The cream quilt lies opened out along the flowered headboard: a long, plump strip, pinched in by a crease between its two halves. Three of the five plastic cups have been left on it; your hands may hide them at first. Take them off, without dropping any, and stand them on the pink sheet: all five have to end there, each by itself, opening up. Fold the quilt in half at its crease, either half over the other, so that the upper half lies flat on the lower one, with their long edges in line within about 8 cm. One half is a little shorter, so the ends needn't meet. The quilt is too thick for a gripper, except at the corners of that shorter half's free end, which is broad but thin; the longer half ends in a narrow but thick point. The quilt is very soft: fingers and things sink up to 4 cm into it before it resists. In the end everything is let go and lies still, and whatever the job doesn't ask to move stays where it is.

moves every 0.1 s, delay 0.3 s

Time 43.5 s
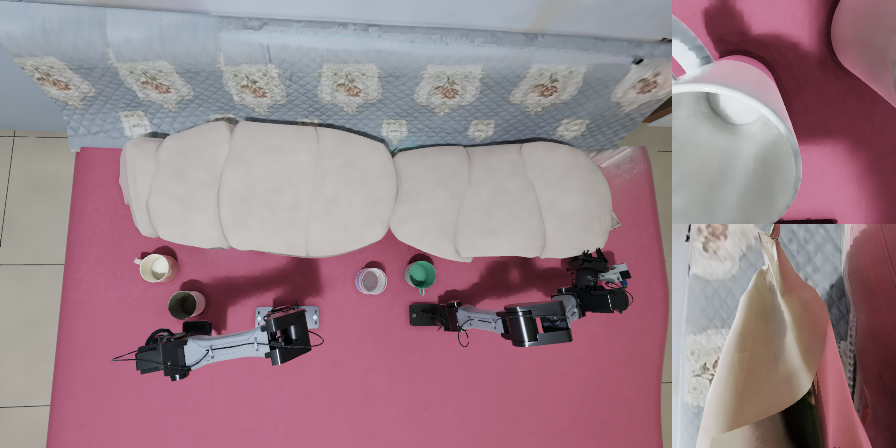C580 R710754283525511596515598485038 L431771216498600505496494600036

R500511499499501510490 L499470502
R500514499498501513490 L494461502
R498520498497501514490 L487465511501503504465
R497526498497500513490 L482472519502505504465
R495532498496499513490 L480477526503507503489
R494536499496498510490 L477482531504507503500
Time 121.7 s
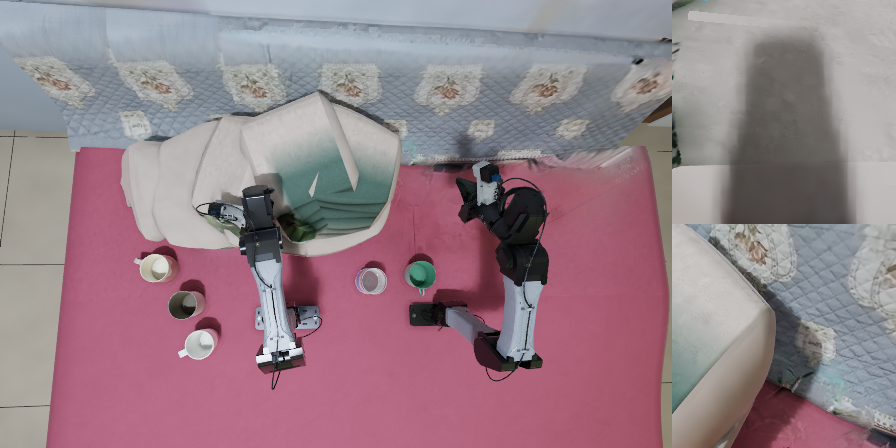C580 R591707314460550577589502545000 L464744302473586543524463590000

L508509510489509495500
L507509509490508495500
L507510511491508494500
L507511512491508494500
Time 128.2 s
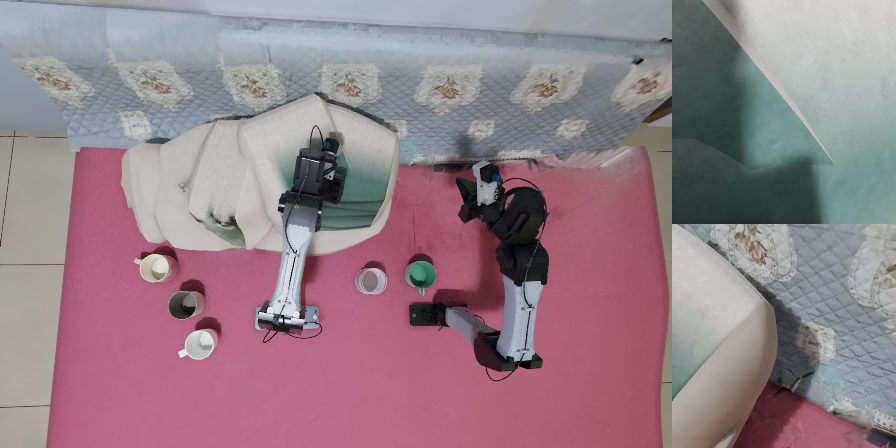C580 R591707314460550577589502545000 L520732320546577545588469463000

L485571491478499512500
L485571491478499512500
L485570491478499512500
L486570491478498511500
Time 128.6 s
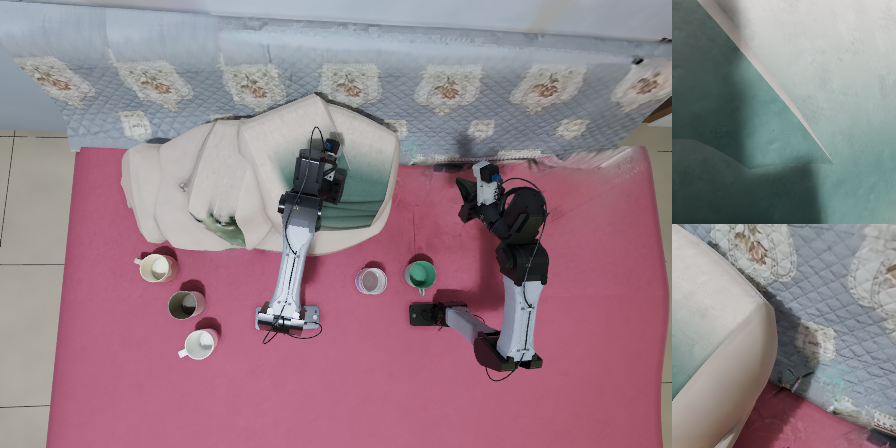C580 R591707314460550577589502545000 L520732320546576546588470462000

L486570491478498511500
L486570491478498511500
L486570491478498511500
L486570491478498511500
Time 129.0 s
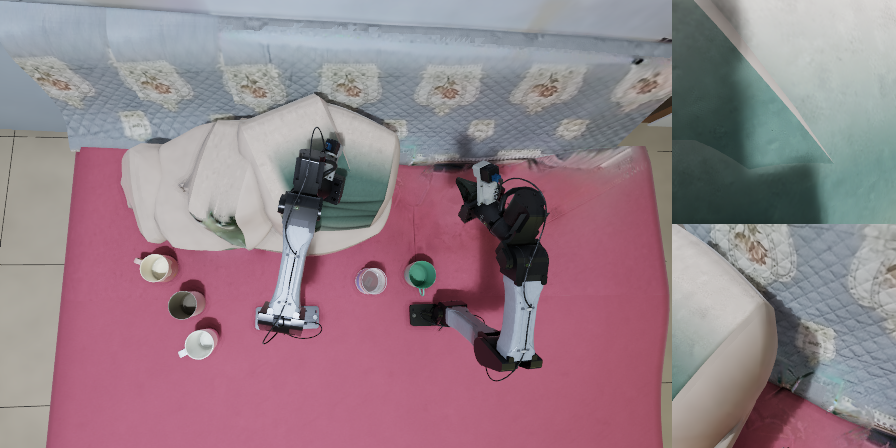C580 R591707314460550577589502545000 L520732320546576546587471461000

L486570491478498511500
L486570491478498511500
L486570491478498511500
L486570491478498511500
L486570491478498511500
L486570491478498511500
L500500500500500500500
hold
L498511499496500501500
L497512500496499501500
L497512499495499501500
L498512499495499501500
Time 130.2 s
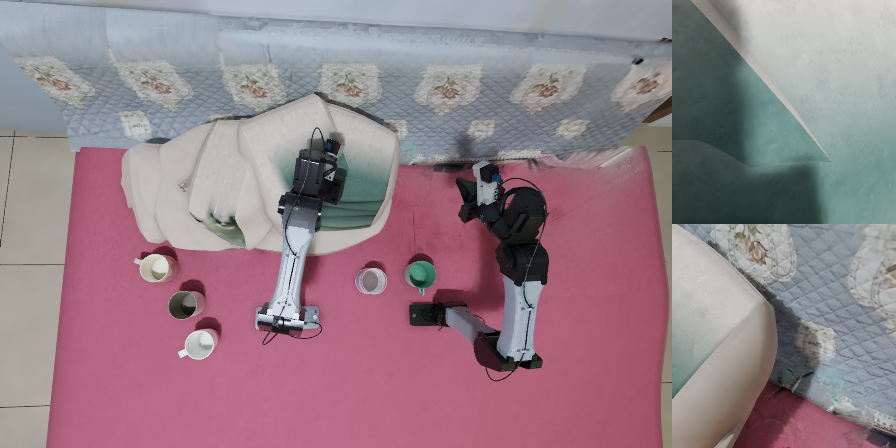C580 R591707314460550577589502545000 L520731320546576546587471461000

L495501497495500501500
L492489495495500501500
L490476492497499501500
L487464493502498500500
L486460493504498500500
L479463494507492500500
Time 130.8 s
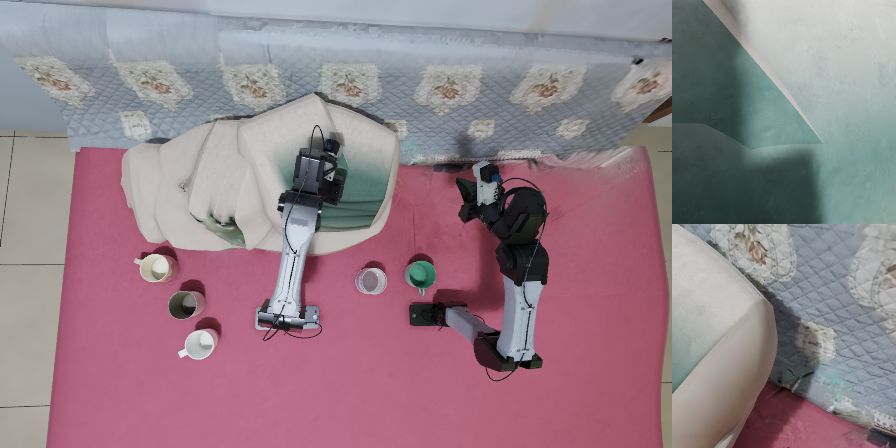C580 R591707314460550577589502545000 L519729318544579541588470463000

L472469495508486501500
L475479495506487501500
L469479494509483501500
L463480494512480502500
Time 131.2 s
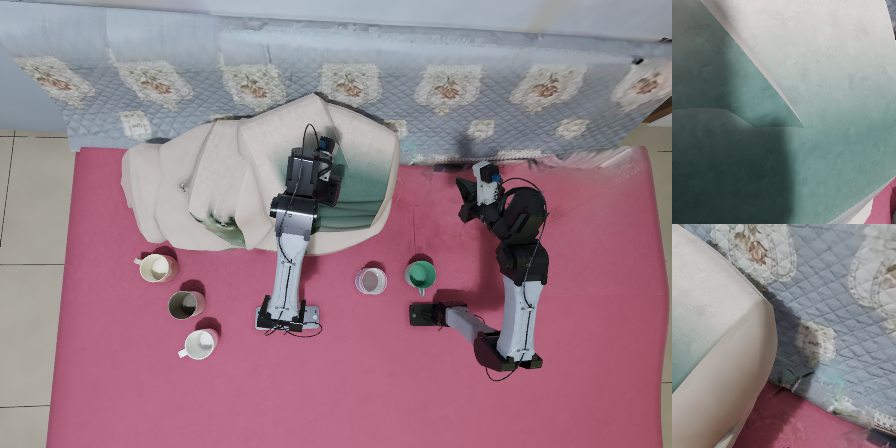C580 R591707314460550577589502545000 L515719316542578547590472467000

R490499502501498500500 L453488491509478504500
R481497504501496499500 L449496490506479506500
R476497505500495500500 L451502492504482507500
R468495507500494500500 L451505491501485509500
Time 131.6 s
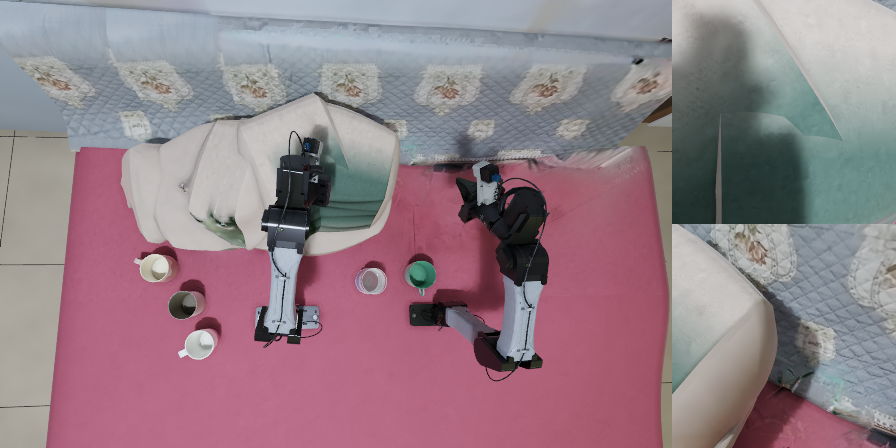C580 R591707314460550577589502545000 L505713316532572562595476479000

R463494506500493500500 L451504488499488510500
R459494506501493500500 L450503485499490512500
R471496504500496500500 L464502485499494510500
R470496505500496500500 L466503483498496510500
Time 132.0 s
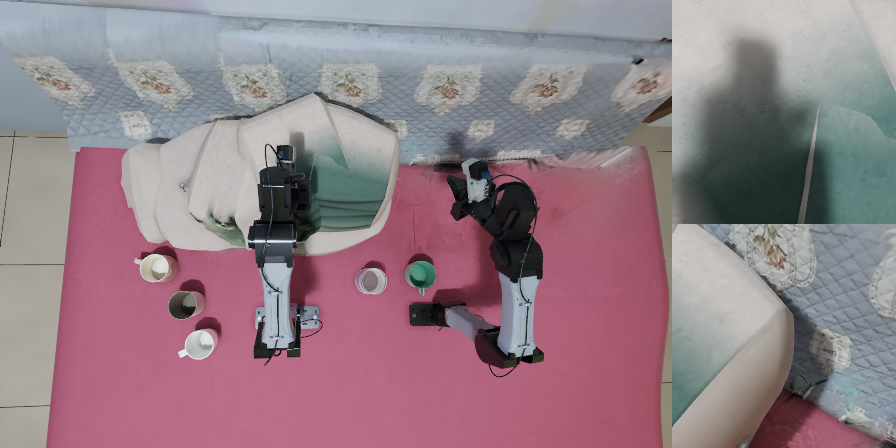C580 R581706315455550574586501551000 L490713315516572568598482496000

R466494505500495501500 L463505481496496510500
R458494504500493500500 L456506480494496511500
R469497504499495500500 L468503484496498509500
R469499504499495500500 L468502486496497508500
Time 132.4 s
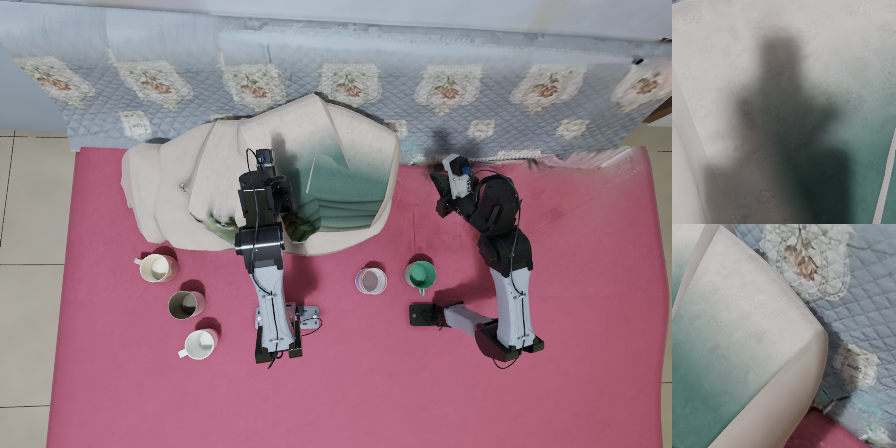C580 R570705317450550571582500557000 L478715311505575566599491504000

R466499504499494500500 L464503486496496507500
R457499505498492499500 L457505485495494507500
R467502504498494499500 L468504490496496506500
R467504505498494499500 L469507491496495504500
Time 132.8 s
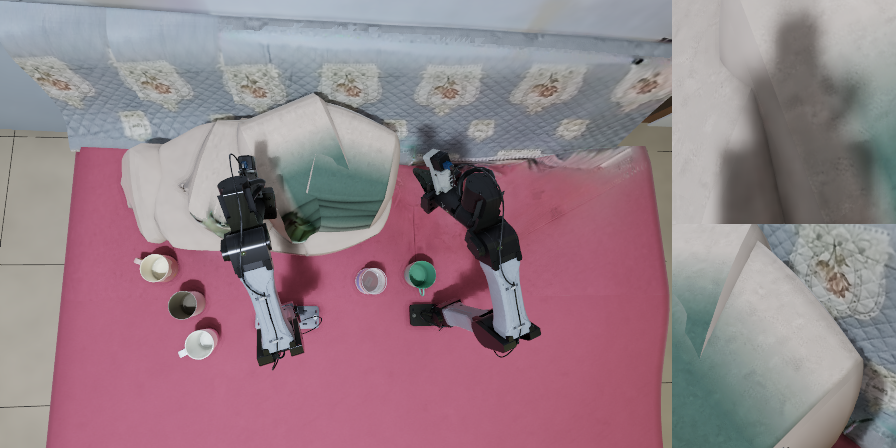C580 R560703318445549568578500563000 L467717306496578562599498510000

R465504505498494499500 L465509490496493503500
R457503506498492499500 L457512489495490503500
R467506504498494499500 L469512492495493502500
R471509504498494499500 L469515492495492501500
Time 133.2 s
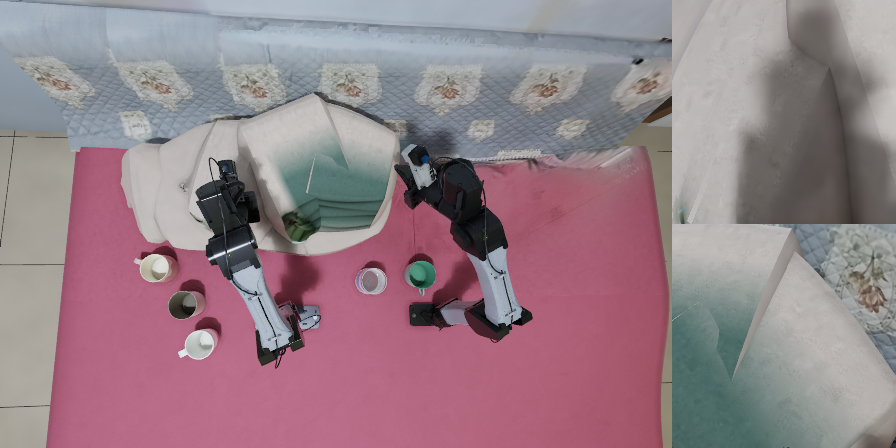C580 R549703320441551563573500569000 L456719303488580558598502518000

R473508502498494499500 L467516491496490500500
R470506501498493499500 L463519490496489499500
R472508500498493498500 L469520491496490499500
R477509500498494498500 L474519492496492498500
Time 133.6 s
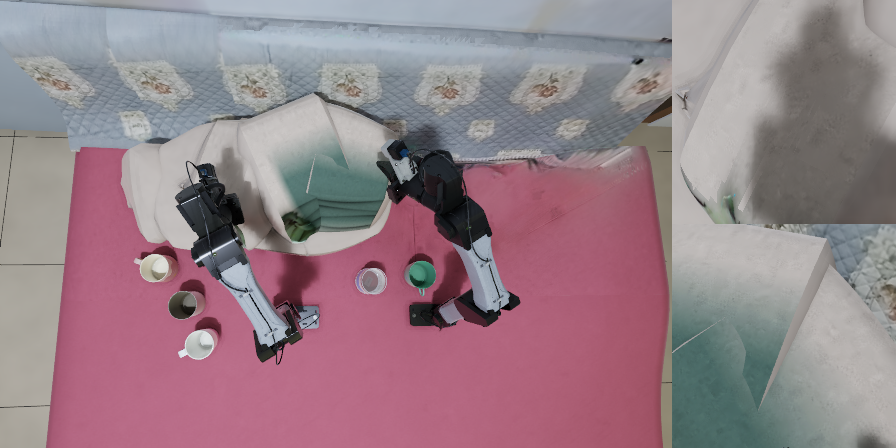C580 R540705322438553558569500573000 L445721301482582555596503527000

R481507499499495499500 L479516492497493499500
R483505498500495499500 L481515493497493499500
R484505497500495499500 L485514493497494498500
R485505497499495499500 L486513493497495498500
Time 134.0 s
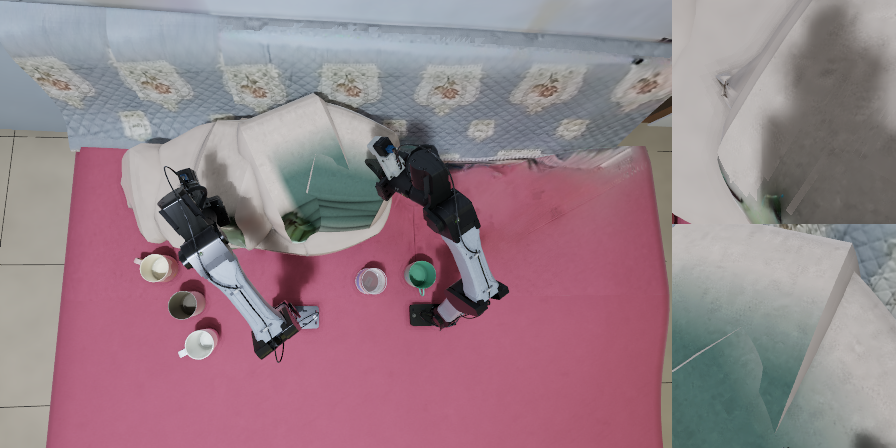C580 R534707324437555555566501575000 L436725299478583551593503536000

R486507497499496499500 L487512494497495498500
R486507497499496500500 L488512495498495498500
R486507497499495500500 L488512495498495499500
R485508497499495499500 L488512494498494498500
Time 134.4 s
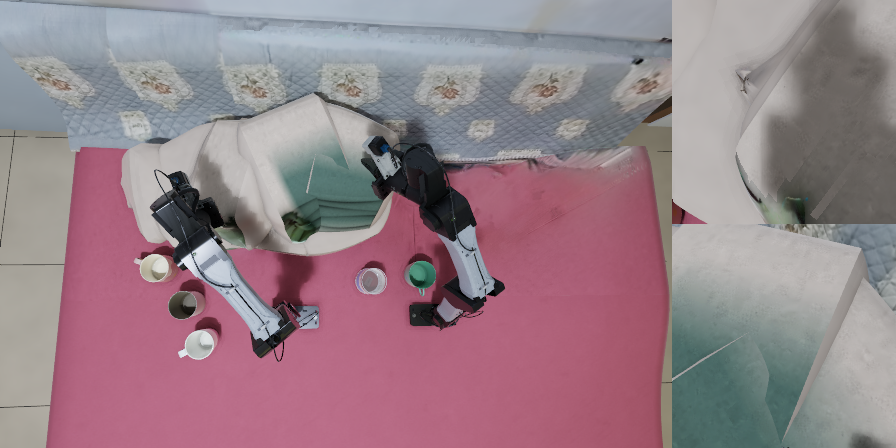C580 R532707324437556554565500576000 L433727298476584549592503540000

R486507498499496499500 L491511494497495498500
R487506497499496500500 L493510495498496498500
R490505496499496500500 L495509496498497499500
R491504495499496500500 L495508496498497499500
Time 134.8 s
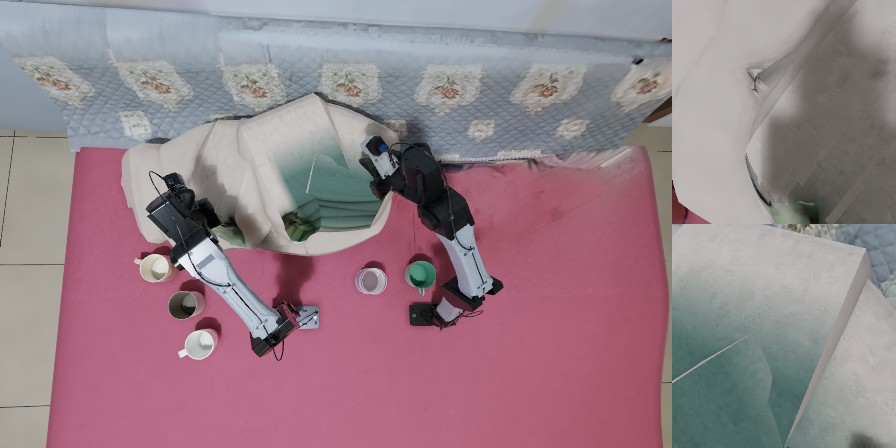C580 R530708324436556554564500577000 L431728297475584549591502542000

R491504495499496500500 L496507495498497499500
R491504495499496500500 L496506495498498499500
R491504496499497500500 L497505496
R493504497 L498503498
